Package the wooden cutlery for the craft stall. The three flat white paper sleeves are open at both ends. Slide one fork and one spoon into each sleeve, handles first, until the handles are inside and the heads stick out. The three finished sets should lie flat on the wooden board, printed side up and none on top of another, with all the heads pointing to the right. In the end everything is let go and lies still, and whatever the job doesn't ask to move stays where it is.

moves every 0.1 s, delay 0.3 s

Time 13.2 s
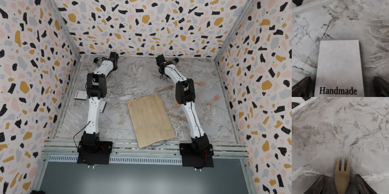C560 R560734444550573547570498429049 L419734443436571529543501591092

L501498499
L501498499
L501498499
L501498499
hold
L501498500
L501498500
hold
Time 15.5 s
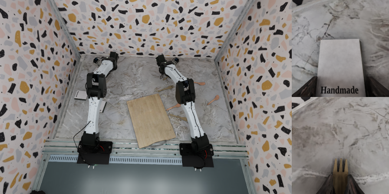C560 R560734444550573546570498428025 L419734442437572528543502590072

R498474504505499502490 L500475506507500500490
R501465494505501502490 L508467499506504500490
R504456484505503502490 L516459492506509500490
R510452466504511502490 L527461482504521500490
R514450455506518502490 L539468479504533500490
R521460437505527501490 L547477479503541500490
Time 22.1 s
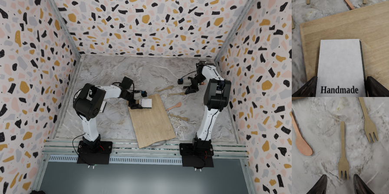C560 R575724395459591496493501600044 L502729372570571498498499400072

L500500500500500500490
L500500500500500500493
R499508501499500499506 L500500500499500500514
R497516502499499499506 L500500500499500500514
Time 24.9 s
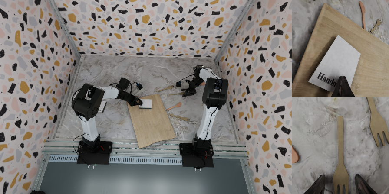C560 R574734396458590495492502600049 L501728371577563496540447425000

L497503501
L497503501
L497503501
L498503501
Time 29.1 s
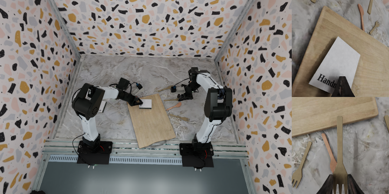C560 R560721375459591491492506600024 L502728372579561497538446425000

R478509511504505502490 L499502500
R484506508502504502490 L499502500
R488504505502504502490 L499502500
R493503503501503501490 L499502500
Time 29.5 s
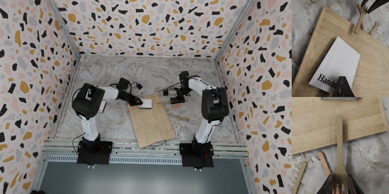C560 R551727374459591494494504600024 L502728372579561497538446425000

R495503502501503501490 L499502500
R497503501 L499502500
R498503501 L499502500
R498502500 L499502500
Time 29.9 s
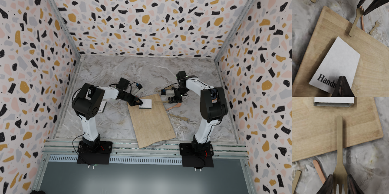C560 R547728376459591496497503600024 L502728372579561497538446425000

R498503499 L499502500
R499502499 L499502500
L499502500
R499499502 L499502500
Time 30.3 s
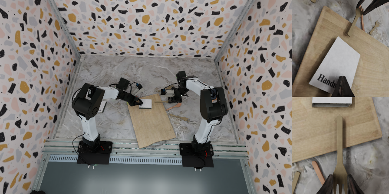C560 R547728376459591497498502600024 L502728372579561497538446425000

R499498501 L499502500
L499502500
L499502500
L499502500
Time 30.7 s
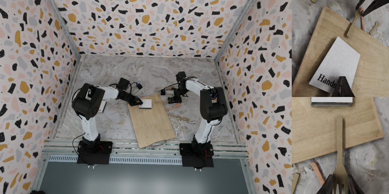C560 R546729376458591497499502600024 L502728372579561497538446425000

L499502500
L499502500
L499502500
R496499500 L499502500
R494499500 L499502500
R493499500 L499502500
R493499501 L499502500
R492500502 L499502500
R493500503 L499502500
R493500503 L499502500
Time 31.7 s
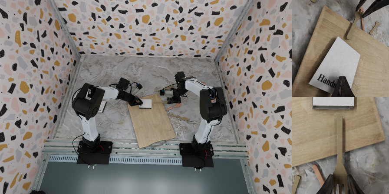C560 R545729375458591497498503600024 L502728372579561497538446425000

R496500503 L499502500
R498500504 L499502500
R499500504 L499502500
R499500504 L499502500
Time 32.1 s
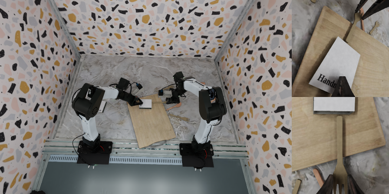C560 R543729375458591497498503600024 L502728372579561497538446425000

R499500504 L499502500
R499500503 L499502500
R499500503 L499502500
R499500503 L499502500
R499500502 L499502500
L499502500
L499502500
L499502500
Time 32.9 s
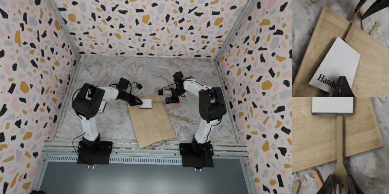C560 R543729376458591498499502600024 L502728372579561497538446425000

L499502500
L499502500
L499502500
R499500500 L499502500
R498500500 L499502500
R496500500 L499502500
R495500500 L499502500
R493500501 L499502500
R492500501 L499502500
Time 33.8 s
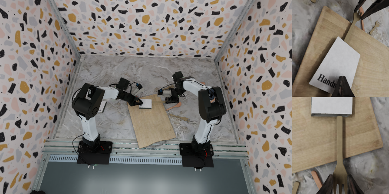C560 R542729376458591497499502600024 L502728372579561497538446425000

R494500501 L499502500
R494499501 L499502500
R494499501 L499502500
R493500502 L499502500
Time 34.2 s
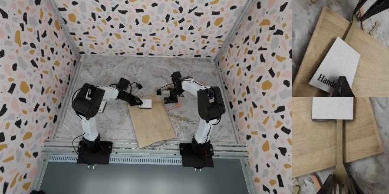C560 R540729376458591497498502600024 L502728372579561497538446425000

R491500501 L499502500
R491500502 L499502500
R491500501 L499502500
R492500502 L499502500
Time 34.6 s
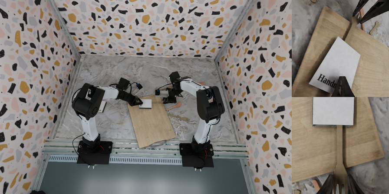C560 R537729375458591497498503600024 L502728372579561497538446425000

R492500502 L499502500
R492500502 L499502500
R492500502 L499502500
R492500502 L499502500
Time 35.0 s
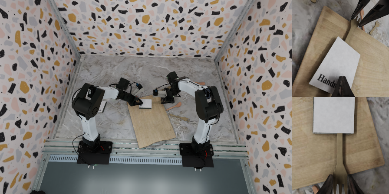C560 R534729375458591497498503600024 L502728372579561497538446425000

R493500502 L499502500
R493500503 L499502500
R493500503 L499502500
R492500503 L499502500
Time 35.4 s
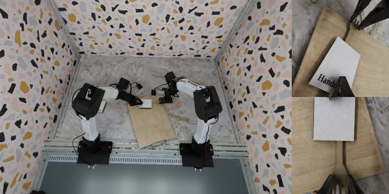C560 R531729375458591496498503600024 L502728372579561497538446425000

R492500503 L499502500
R492500503 L499502500
R492500503 L499502500
R492500503 L499502500
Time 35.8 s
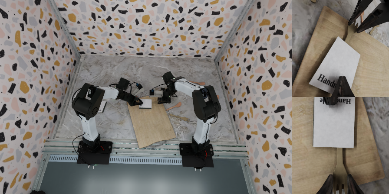C560 R528729375458591496498503600024 L502728372579561497538446425000

R492500503 L499502500
R492500503 L499502500
R492500503 L499502500
R492500503 L499502500
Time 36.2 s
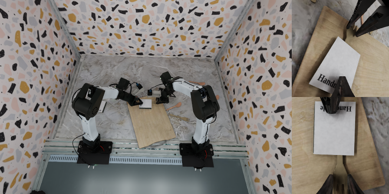C560 R525729375458591496498503600024 L502728372579561497538446425000

R493500504 L499502500
R496500504 L499502500
R499500504 L499502500
R500500503
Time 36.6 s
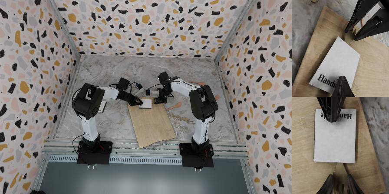C560 R523729375458591496498504600024 L502728372579561497538446425000

R500500503 L499502500
R500500503 L499502500
R500500502 L499502500
L499502499
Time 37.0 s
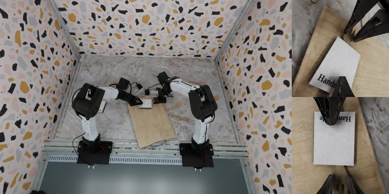C560 R522729375458591496498504600024 L502728372579561497538446425000

L499502500
L499502500
L499502500
R500500500500500500514 L499502500
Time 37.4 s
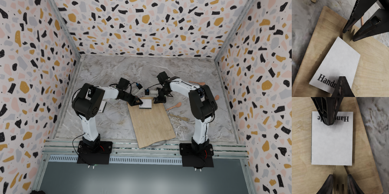C560 R522729376458591497499502600024 L502728372579561497538446425000

R500500500499500500508 L499502500
R500500500500500500505
L499502500
R501496498 L499502500
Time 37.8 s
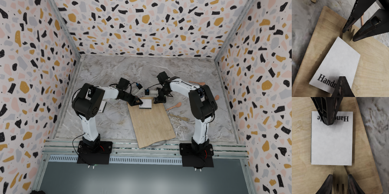C560 R522729376459591497499502600030 L502728372579561497538446425000

R501492498 L499502500
R502484499 L499502500
R502476499 L499502499
R509467498500497500500 L499502500
R516461497500495500500 L499502500
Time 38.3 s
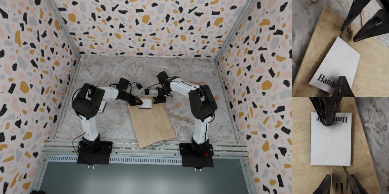C560 R521729376458591498499502600032 L502728372579561497538446425000

R535464495500490501513 L499502500
R552471494501485501513 L499502500
R568483492500480501508 L499502500
R573491488499475501500 L499502500
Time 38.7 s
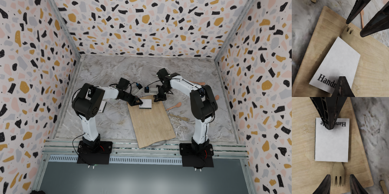C560 R521724377459591496497503600032 L502728372579561497538446425000

R568498485499473502500
R561502484500472503500 L499502500
R549508484500474503500 L499502499
R541515484498476502500 L499502500
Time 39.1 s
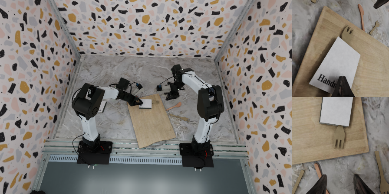C560 R543719379461592492484502599044 L502728372579561497538446425000

R531520484497482502500 L499502500
R526521484496487501500 L499502500
R517514485496492501500 L499502500
R510508487497494500500
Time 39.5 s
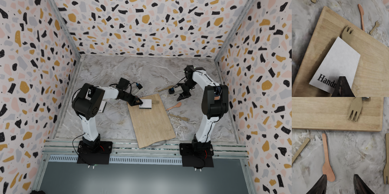C560 R559721378461591487465498594044 L502728372579561497538446425000

R505504489497496500500 L499502500
R504504488496497500500 L499502500
R505504489496498500500 L499502500
R505504489496499500500 L499502499
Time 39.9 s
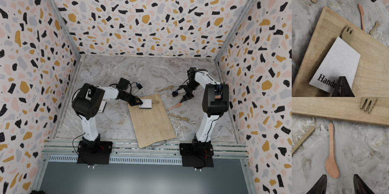C560 R563725377462591484458498591044 L502728372579561497538446425000

R504503489496499500500 L499502500
R503502491497500500500 L499502500
R502500494 L499502499
R501499496 L499502500
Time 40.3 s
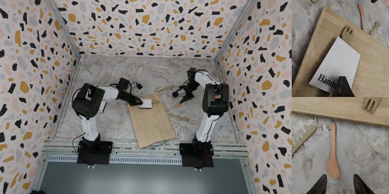C560 R563725376462591483457499590044 L502728372579561497538446425000

R500498498 L499502500
L499502499
L499502500
L499502500
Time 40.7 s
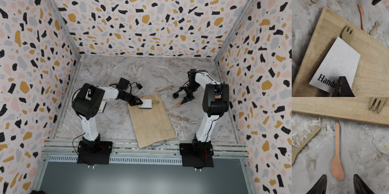C560 R564726374462590481456501590044 L502728372579561497538446425000

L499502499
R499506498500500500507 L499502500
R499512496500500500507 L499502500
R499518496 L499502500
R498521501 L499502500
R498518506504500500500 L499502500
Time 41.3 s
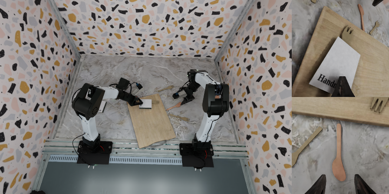C560 R564727373462590479456502590049 L502728372579561497538446425000

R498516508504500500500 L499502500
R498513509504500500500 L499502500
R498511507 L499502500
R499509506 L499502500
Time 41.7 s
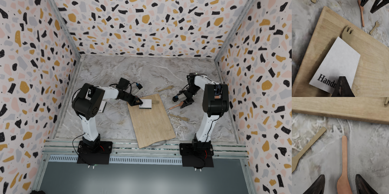C560 R564731370462590478456503590050 L502728372579561497538446425000

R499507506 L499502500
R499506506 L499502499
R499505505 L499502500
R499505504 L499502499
